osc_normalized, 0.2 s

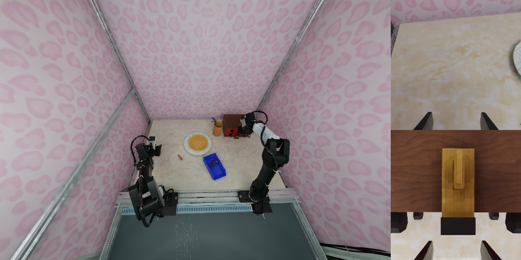R 468 -321 126, 45 -1 -89, -3 -100 0, 45. L 334 368 151, 86 -16 -48, -17 -99 1, 42. Camera -134 87 887, 64 -1 -77, -2 -100 -1

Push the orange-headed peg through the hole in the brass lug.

[0.000, 0.000, 0.000, 0.000, 0.000, 0.000, 0.03, 0.000, 0.000, 0.000, 0.000, 0.000, 0.000, 0.08]
